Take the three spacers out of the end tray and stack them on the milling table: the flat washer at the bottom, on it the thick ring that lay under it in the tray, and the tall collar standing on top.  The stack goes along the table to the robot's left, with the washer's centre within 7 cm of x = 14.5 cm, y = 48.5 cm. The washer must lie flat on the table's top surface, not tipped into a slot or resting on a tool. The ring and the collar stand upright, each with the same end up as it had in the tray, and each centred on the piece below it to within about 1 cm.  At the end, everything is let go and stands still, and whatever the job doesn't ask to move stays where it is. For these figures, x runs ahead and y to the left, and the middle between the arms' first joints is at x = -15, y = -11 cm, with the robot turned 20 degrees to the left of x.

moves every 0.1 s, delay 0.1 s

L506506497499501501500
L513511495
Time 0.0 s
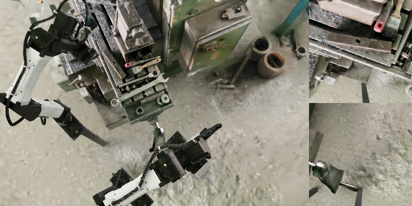C575 R534746275530589534570504428094 L437746371534588531570498429094

L522520491498503503489
L528524491498503503489
L529523493499502503494
L530525496500501503490
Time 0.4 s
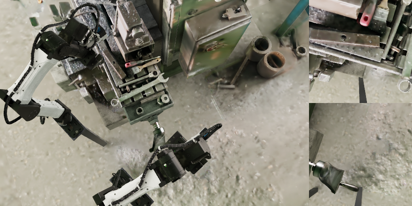C575 R534746275530589534570504428094 L444753365533591525565497424084

L531526497500500503490
L533527496500500503495
L526520499
L526520499501500502491
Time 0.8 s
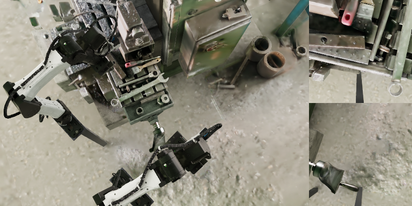C575 R534746275530589534570504428094 L454763361530593521561498421072

L527522498500500502491
L532527494500502503495
L526523496
L526522496500501503490
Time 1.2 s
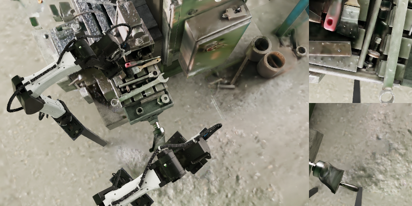C575 R534746275530589534570504428094 L462770358527595517558498418066

L528522496500500502490
L532527493500502503495
L526523495
L525523495500501503491
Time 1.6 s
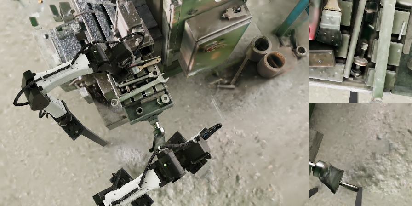C575 R534746275530589534570504428094 L470777355525596514555498416056

L527524495500501503491
L532528492500502504495
L528521495500502503500
L530517496501501502490
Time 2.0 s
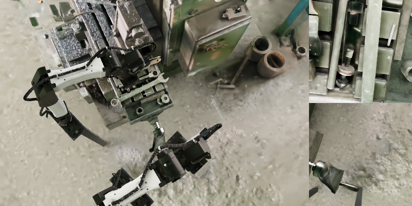C575 R534746275530589534570504428094 L477788351519598510551499414048

L533514496501502500490
L538518493501503501495
L530516494
L530518494501502502491
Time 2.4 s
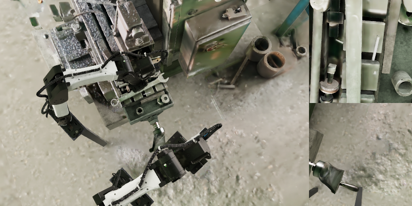C575 R534746275530589534570504428094 L486795348517598508548499412038

L531518494501502502491
L537521492501503502495
L529518493501502502500
L528519493501502502495
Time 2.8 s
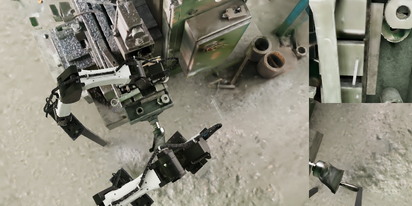C575 R534746275530589534570504428094 L495802345514599506544499410030

L529517493501501502495
L531518493501501502500
L523516493
L516514494500501503500
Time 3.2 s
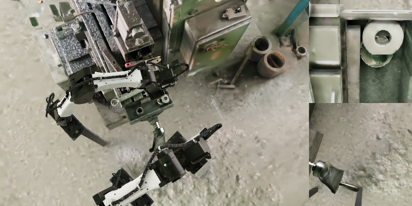C575 R534746275530589534570504428094 L503808342513599505542499409025

L514510496
L514509496
L511510494
L508510494501500503500
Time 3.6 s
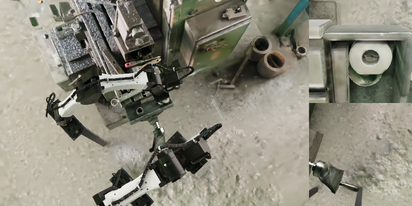C575 R534746275530589534570504428094 L508810341514599505541499409025

L506508496501500503500
L505506497501500503500
L505506497501499503500
L505507497501499504500
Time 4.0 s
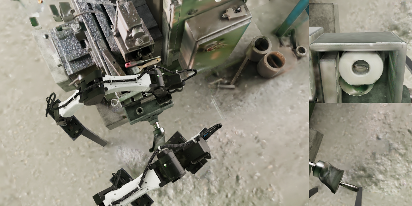C575 R534746275530589534570504428094 L511812340514599505541499409025

L504508496500499504500
L500508497500500505500
L496506498501500505500
L494505498501500505500
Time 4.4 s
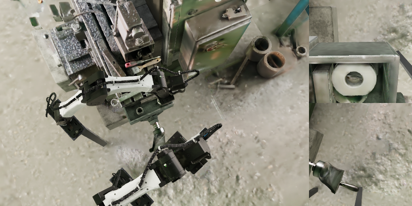C575 R534746275530589534570504428094 L513813340515599505541499409025

L495504498501500504500
L494504498501500505500
L494504498501500505500
L495504499501499504500
L496503500500499503500
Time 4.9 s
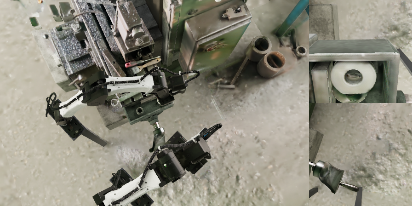C575 R534746275530589534570504428094 L512813339512599505541500409025

L497502501
hold
hold
hold
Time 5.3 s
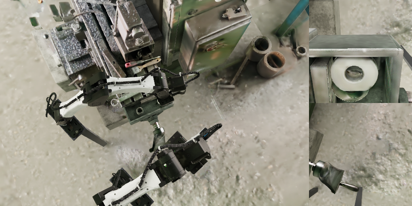C575 R534746275530589534570504428094 L512814339510599505541501409025

hold
L504506501
L506512500
L506512500
L507512500
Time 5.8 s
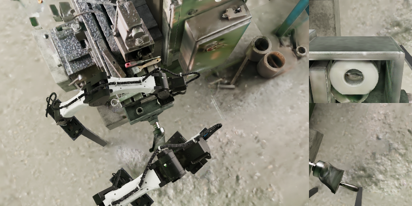C575 R534746275530589534570504428094 L512817339508600505541501409025

L510509500
L512508500501500496500
L512508500501501496500
L511506500501501496500
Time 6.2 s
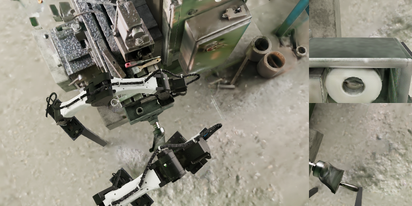C575 R534746275530589534570504428094 L512820339507600505542501409025

L511507499501501496500
L511508499501501496500
L511509499501501495500
L510508499501501495500
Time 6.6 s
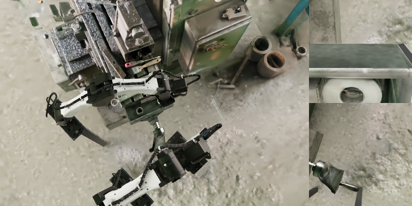C575 R534746275530589534570504428094 L514821339509599505542501409025

L508506499501501496500
L504506498
L502507498
L502507498
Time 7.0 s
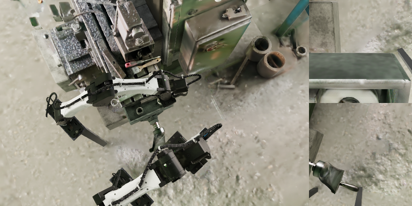C575 R534746275530589534570504428094 L515822340510599506542501409025

L501507498
L501505498
L501503499
hold
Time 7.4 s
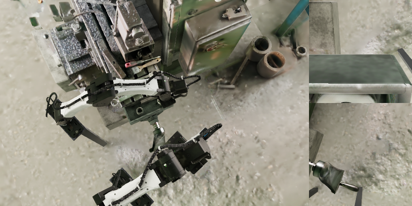C575 R534746275530589534570504428094 L515823339511599506541501409025

hold
hold
hold
hold
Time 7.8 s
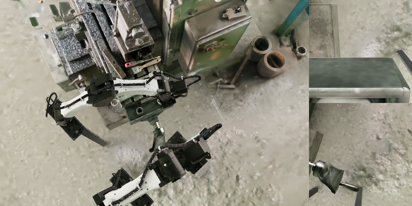C575 R534746275530589534570504428094 L515824339511599506541501409025

L499501499
L498503499
L499504499500500501500
L500504499
L501504499499500501500
L501506499
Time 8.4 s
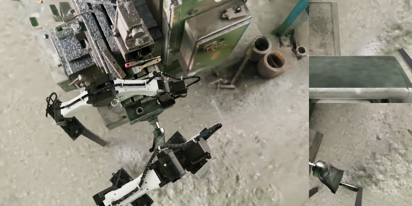C575 R534746275530589534570504428094 L514825339511599506541501409025

L501506499
L500506499
L500505499
L500504499
L500504499
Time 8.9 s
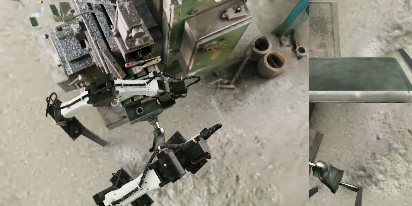C575 R534746275530589534570504428094 L514825339511599506541501409025

L500504499
L500504499
L500504499
L500504499
L500504499
L499503499
L499503499
L499503499
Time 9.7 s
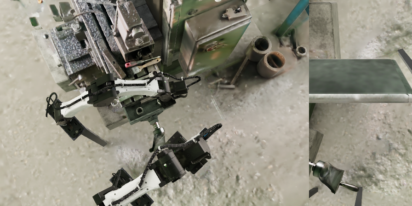C575 R534746275530589534570504428094 L515825339511599506541501409025

L499503499
L499503500
L498503500
L499503500500500501494
L499503500500500501494
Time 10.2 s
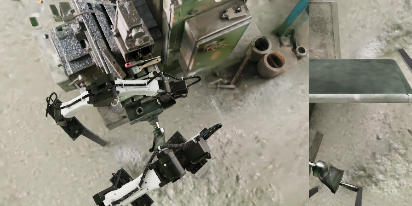C575 R534746275530589534570504428094 L515825339510599506541501409022

L499503499500500501488
L499502499499500500489
L499502499500500500490
L499502499500500500494
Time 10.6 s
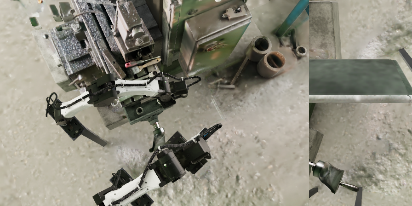C575 R534746275530589534570504428094 L515825339510599506541502409019

L499502499499500500494
L499502500500500500494
L499502500500500500504
L499502499
L499502499
L499502500
L499502500
L499502499
L499502499
L499502500
L499502500
L499502500
L499502499
L499502500
L500495500500500499500
L501487500500500497500
L503470500501500493500
L505452501502500489500
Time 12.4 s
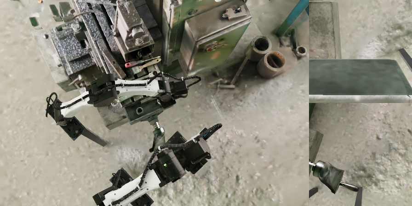C575 R534746275530589534570504428094 L515825339510599506541502409019

L506442501502499486500
L509431502503499484500
L504425505503495483500
L499424508504492482500
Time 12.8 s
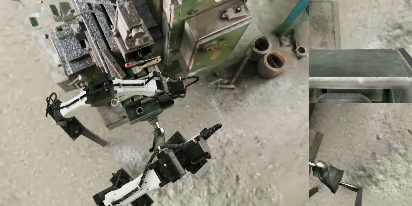C575 R534746275530589534570504428094 L513821339513599507542501409019

L484434511504486485500
L475444513505481487500
L479452514505482488500
L478456519506480488500
